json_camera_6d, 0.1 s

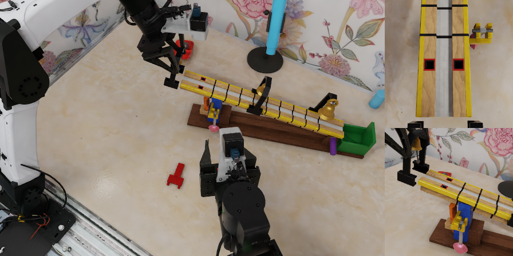R 56 34 603, -10 -75 66, 99 -10 5, 52. L -35 -156 708, 46 58 67, -23 81 -54, 62. Camera 714, -1 -55 -83
{"right": {"position": [0.056, 0.034, 0.603], "rotation": [-0.029, -0.656, -0.754, 0.994, -0.098, 0.047], "gripper": 0.052}, "left": {"position": [-0.035, -0.156, 0.708], "rotation": [0.856, -0.092, -0.509, -0.232, 0.811, -0.537], "gripper": 0.062}}

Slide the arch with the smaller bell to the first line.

{"right": {"position": [0.056, 0.034, 0.603], "rotation": [-0.029, -0.656, -0.754, 0.994, -0.096, 0.046], "gripper": 0.053}, "left": {"position": [-0.035, -0.156, 0.708], "rotation": [0.861, -0.093, -0.501, -0.227, 0.811, -0.540], "gripper": 0.022}}
